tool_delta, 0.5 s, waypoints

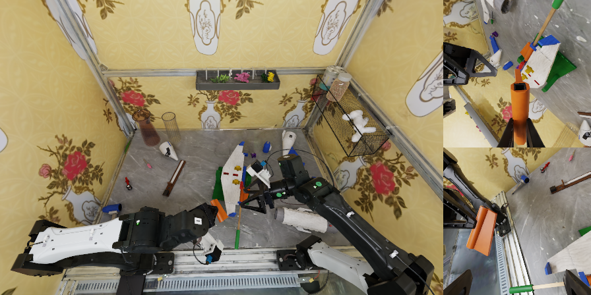R 82 588 267, -91 42 -4, 22 55 81, 92. L -29 569 213, 54 62 57, -71 70 -8, 13. Camera 849, 0 77 64, 100 0 0

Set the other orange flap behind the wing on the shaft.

R506483514519505446501 L500500500500500500487
